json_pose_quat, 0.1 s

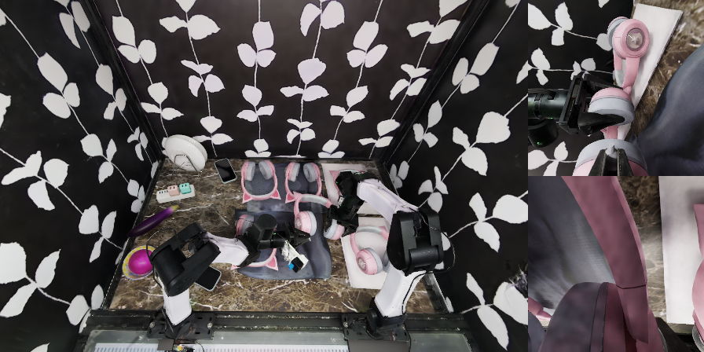R 296 -217 94, -19 20 -96, -31 -94 -13, 57. L 248 -98 137, 20 -94 -26, -22 22 -95, 10. Camera -109 58 897, 64 -1 -77, 0 -100 2
{"right": {"position": [0.296, -0.217, 0.094], "rotation": [0.085, -0.979, 0.148, 0.112], "gripper": 0.057}, "left": {"position": [0.248, -0.098, 0.137], "rotation": [0.011, -0.151, 0.779, -0.608], "gripper": 0.010}}

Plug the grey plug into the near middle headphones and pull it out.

{"right": {"position": [0.271, -0.217, 0.096], "rotation": [0.080, -0.976, 0.126, 0.161], "gripper": 0.017}, "left": {"position": [0.262, -0.087, 0.137], "rotation": [0.033, -0.171, 0.777, -0.605], "gripper": 0.000}}
